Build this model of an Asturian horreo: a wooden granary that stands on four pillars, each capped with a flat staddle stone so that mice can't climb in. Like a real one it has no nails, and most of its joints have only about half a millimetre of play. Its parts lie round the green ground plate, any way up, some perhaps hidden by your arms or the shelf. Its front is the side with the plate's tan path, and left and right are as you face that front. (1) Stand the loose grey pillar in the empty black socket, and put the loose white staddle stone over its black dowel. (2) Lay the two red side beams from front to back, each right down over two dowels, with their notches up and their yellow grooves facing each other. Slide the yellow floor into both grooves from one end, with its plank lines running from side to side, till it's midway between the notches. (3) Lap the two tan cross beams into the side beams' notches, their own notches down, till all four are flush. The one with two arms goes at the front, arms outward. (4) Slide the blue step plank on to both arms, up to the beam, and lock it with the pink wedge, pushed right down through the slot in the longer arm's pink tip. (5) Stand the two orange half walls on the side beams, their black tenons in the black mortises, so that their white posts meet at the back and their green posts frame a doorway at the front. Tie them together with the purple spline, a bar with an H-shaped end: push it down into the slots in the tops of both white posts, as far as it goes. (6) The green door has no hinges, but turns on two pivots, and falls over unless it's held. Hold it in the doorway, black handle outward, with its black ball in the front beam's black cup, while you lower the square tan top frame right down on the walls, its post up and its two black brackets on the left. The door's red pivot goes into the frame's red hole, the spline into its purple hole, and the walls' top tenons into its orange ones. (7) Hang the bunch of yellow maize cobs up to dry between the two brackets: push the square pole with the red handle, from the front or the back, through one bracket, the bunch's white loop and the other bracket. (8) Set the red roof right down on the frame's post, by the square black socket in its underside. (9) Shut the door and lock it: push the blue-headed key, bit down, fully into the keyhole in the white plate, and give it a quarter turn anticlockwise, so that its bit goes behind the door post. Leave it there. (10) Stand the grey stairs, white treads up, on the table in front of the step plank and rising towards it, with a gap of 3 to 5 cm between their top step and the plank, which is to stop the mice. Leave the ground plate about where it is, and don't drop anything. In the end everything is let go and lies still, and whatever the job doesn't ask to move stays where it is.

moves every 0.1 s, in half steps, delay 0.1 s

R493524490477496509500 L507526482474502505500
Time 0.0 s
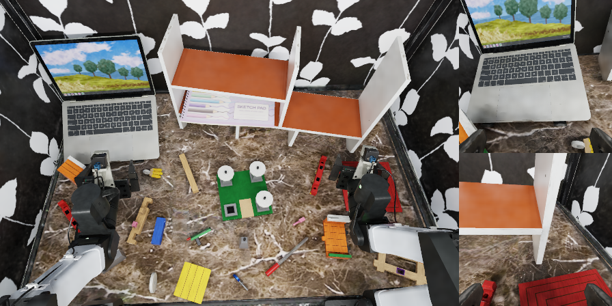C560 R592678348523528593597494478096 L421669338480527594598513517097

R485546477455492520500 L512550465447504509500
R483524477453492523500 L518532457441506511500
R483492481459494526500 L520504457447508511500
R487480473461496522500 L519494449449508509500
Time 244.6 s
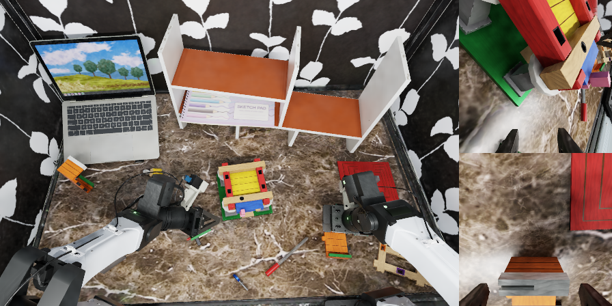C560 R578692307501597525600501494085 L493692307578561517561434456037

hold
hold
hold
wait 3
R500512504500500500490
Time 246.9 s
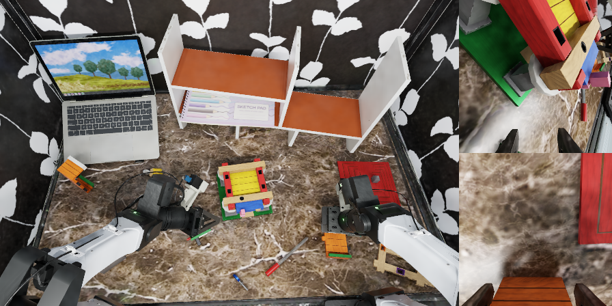C560 R578701309500597525600501494077 L493692307578561517561434456037

hold
R500500502500500500468
R500500500500500500468
R500500500500500500480
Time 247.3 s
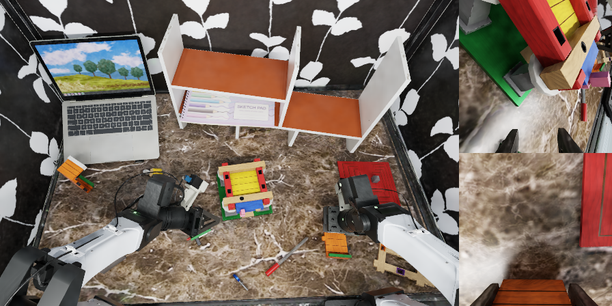C560 R578701310500597525600501494060 L493692307578561517561434456037

R500500500500500500486
R500500500500502500486
R500500500500500500486
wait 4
R503476484492504500490 L509486488502504504488
R506452468484508499490 L517472475502508508488
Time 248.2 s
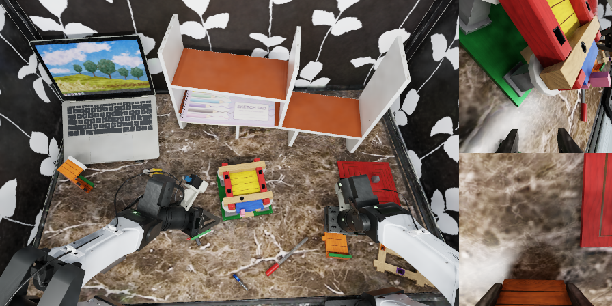C560 R578701309500597525600501494060 L493692307578561516561434456034

R475408475503514510490 L536434460507512512492
R443370489527520521490 L548400459513514513500
R400352499546524545490 L552376457511508515500
R374348503553524563490 L547376454503498518500
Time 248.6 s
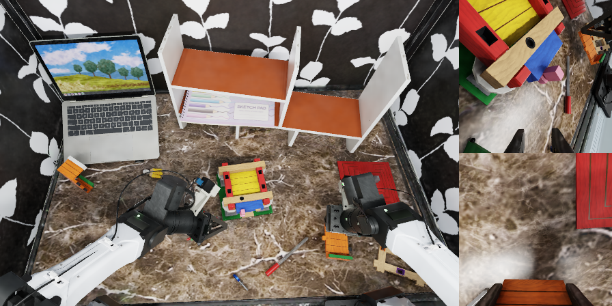C560 R571685307493593535599510492060 L502678300577562513557440444026

R368352501546524579490 L535384452489482523500
R366346501539522590490 L523388453480468529500
R376338501533518594490 L522380465476454529500
R382330500529512596490 L523370475475444527500
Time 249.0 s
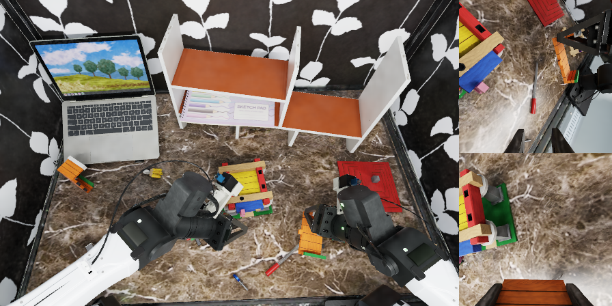C560 R552666304464577553588547492060 L513654292572568515564444447026

R404346497524506583490 L538398494481452517500
R422364494518502571490 L547438511485460509500
R444390495515500553490 L537504514489476509500
R458406494514498541490 L529532514493488510500
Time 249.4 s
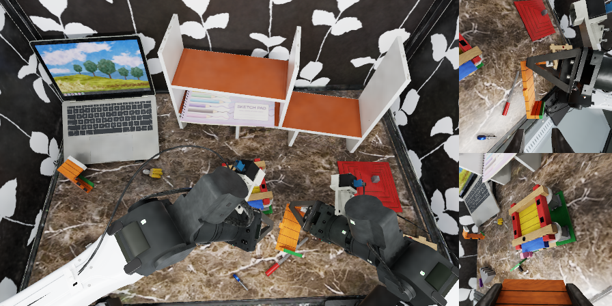C560 R540652302444559558569572495060 L523639290568571520572443460026

R472424496512498529490 L515524511500494506500
R482434501511500523490 L507508510
R486440503511500519490 L506498508504496498500
R488444503511500517490 L504496508504496498500
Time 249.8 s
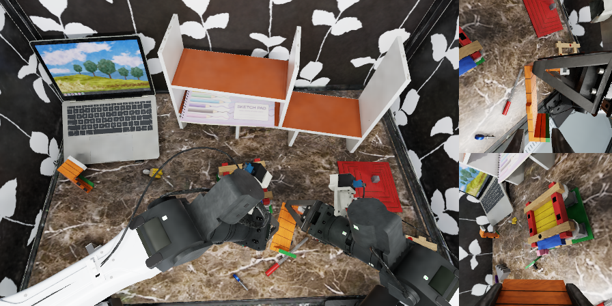C560 R538649302440555558565576495060 L524642290565573520574444462026

R488446503511500517490 L504496508504496498500
R488446503511500517490 L504496508504496498500
R490452503511500515490 L504496506
R494468502510500509490 L502498506
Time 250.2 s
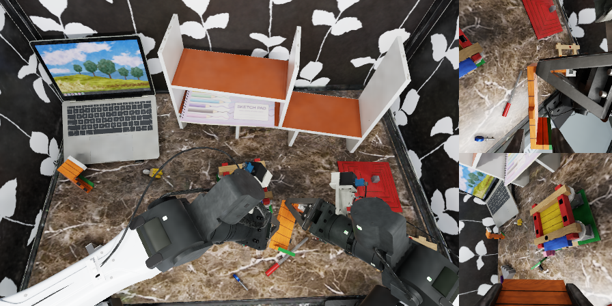C560 R537644302438550560561579498060 L524642291565573521574444462026

R498486500
hold
R502502502
R502504502
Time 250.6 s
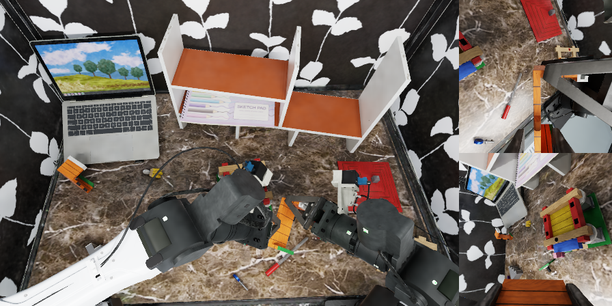C560 R537642302436547561559580500060 L525641292566572522574444462026

R502504502
R502504502
R502504502
hold
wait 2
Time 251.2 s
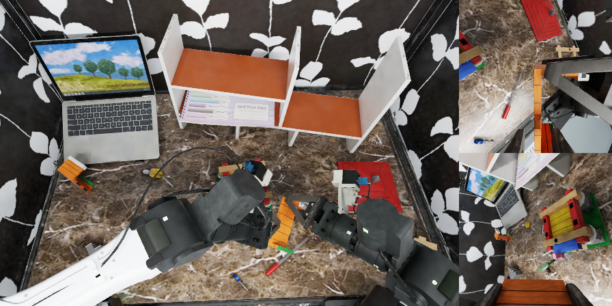C560 R537642302437547561560580500060 L525642292566572522574444462026

L510510503
L518518505
L522522507
L524522507
L522514505502502498500
L518508505
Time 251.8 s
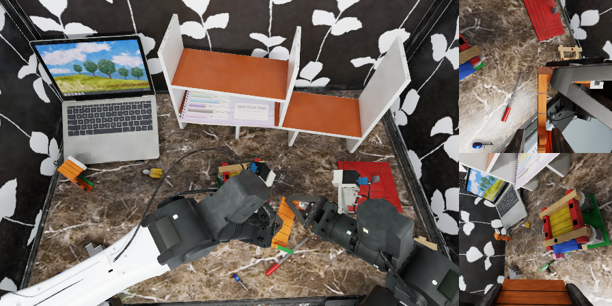C560 R537642302437547561560580500060 L527645293565573522574445463026

L516506503
L518510503
L520512503
L516512503
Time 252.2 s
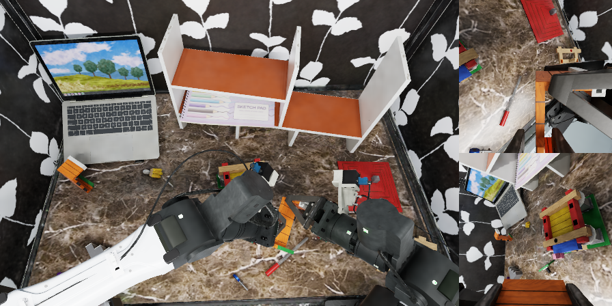C560 R537642302437547561560580500060 L529646293566572522574444462026

L512508501
L508504500
L506502498
L504502498
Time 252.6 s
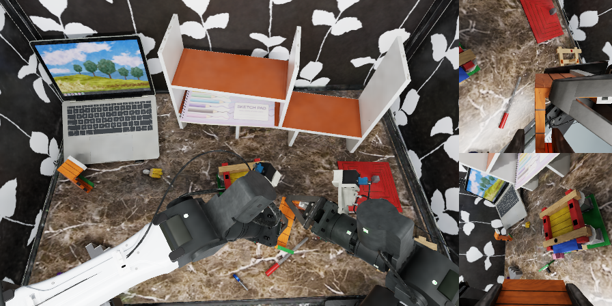C560 R537642302437547561560580500060 L530647294566572522574444462026

L504502498
L504502498
hold
hold
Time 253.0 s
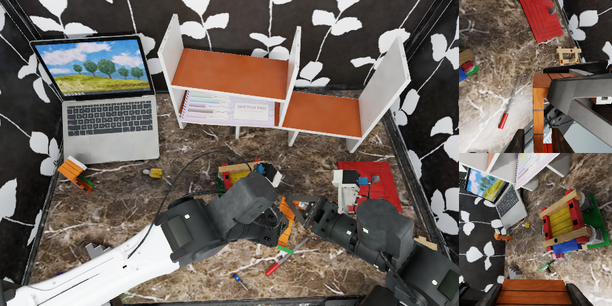C560 R537642302437547561560580500060 L530648293566572522574444461026

hold
L500498502500500500474
L500498500500500500474
L500498500500500500485
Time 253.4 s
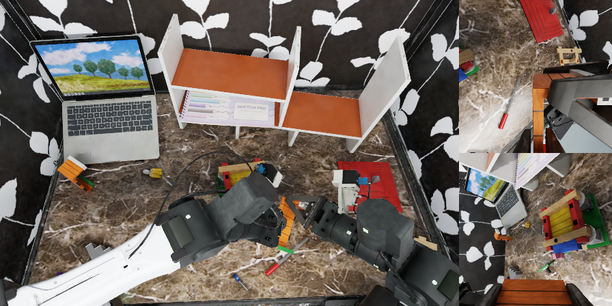C560 R537642302437547561560580500060 L530648293566572522574444461007

L500498500500500500494
L500498502500500500494
L500498500500500500494
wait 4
R500500500498498500515
R500500500498498500515
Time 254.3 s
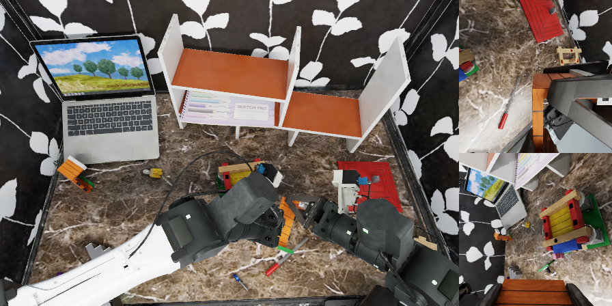C560 R537642302437547561560580500061 L530648293566572522574444461007

R500500498500498500512
hold
L500496500
L500494500
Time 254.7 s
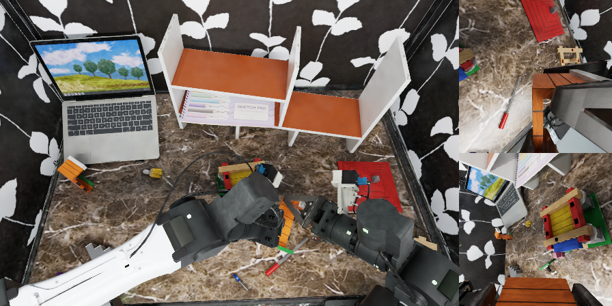C560 R537642302436547561559580500073 L530648293565572522574445462007

L500494500
R508496492 L500496500
R517490485 L500494502
R523486479 L500494500
R527484475 L500494500
R525484477
R521484481
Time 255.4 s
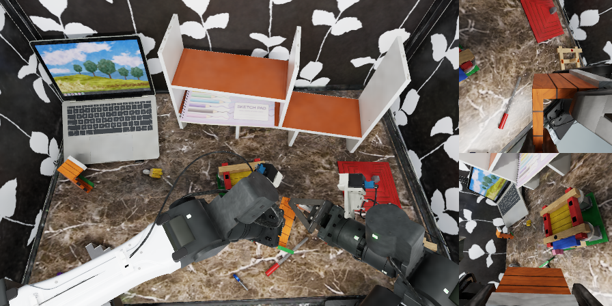C560 R540641299436546561559581500073 L530648294566572522574445462007

R517482483
R517484485
R517484485
R517480483
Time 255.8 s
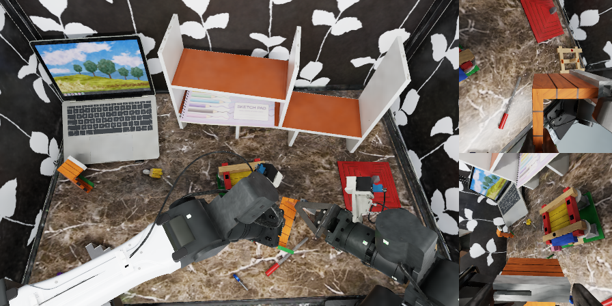C560 R542640297436547561559581500073 L530648294566572522574445462007

R513482487
R511486491
R506490492
R506488494
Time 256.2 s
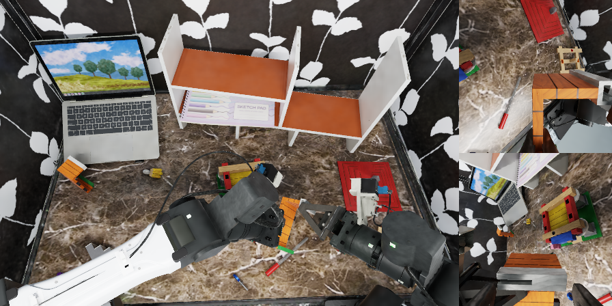C560 R543639296436547561559581500073 L530648294566572522574445462007

R504488494
R504486494
R504488496
R502492498
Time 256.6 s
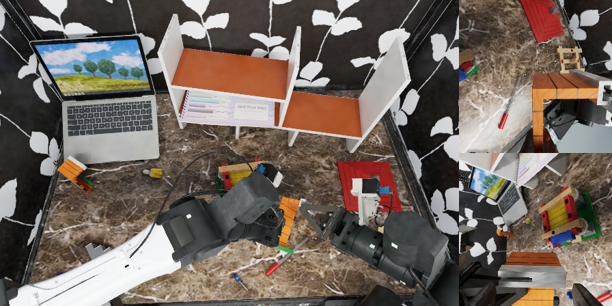C560 R543637295436547561559581501073 L530648294566572522574445462007

hold
hold
hold
hold
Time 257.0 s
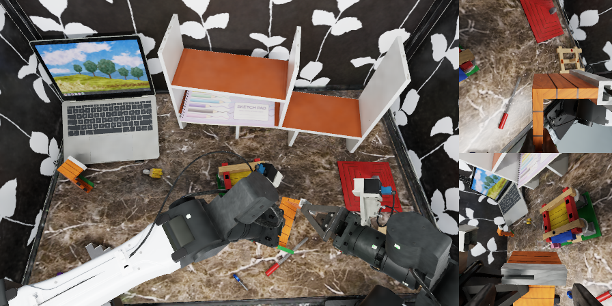C560 R544637295436547561559580501073 L530647294566572522574444461007

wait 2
L467522516495492520494
L434542532492482540494
L400556565487466559494
L377574593482454577494
L368586609475444585494
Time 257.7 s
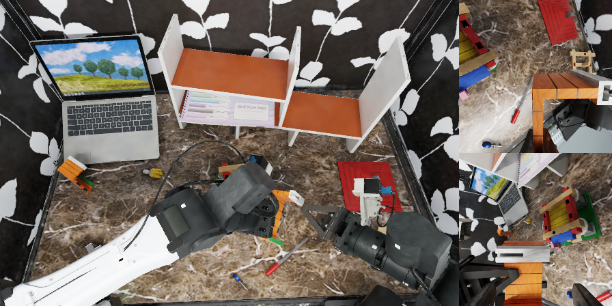C560 R544637295436547561559580501073 L521648302550582527586456474007

L364588609473438585494
L378584606476440575494
L392578602478442567494
L425578584485456549494
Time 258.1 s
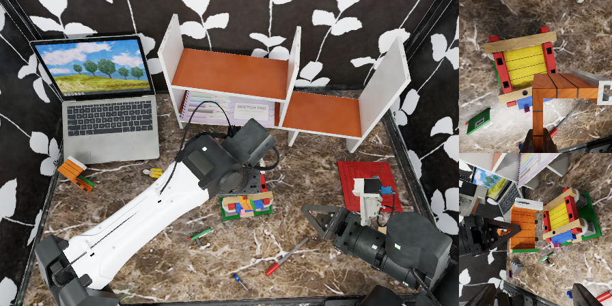C560 R544637295436547561559580501073 L506656323513595529599485504007

L452580566490468534494
L465582522489482523494
L474576503489492517494
L478560497491494514494
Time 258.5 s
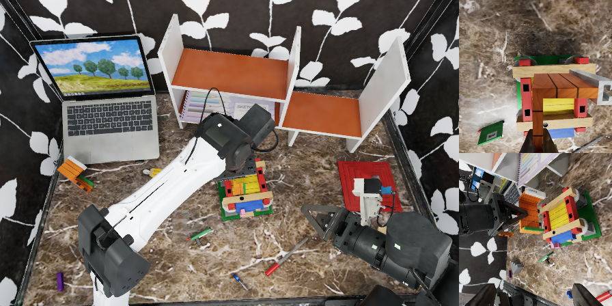C560 R544637295436547561559580501073 L503664330501596527599495515007

L478550497491496514494
L482534499495496510494
L482532499495496510494
L480532499493496512494
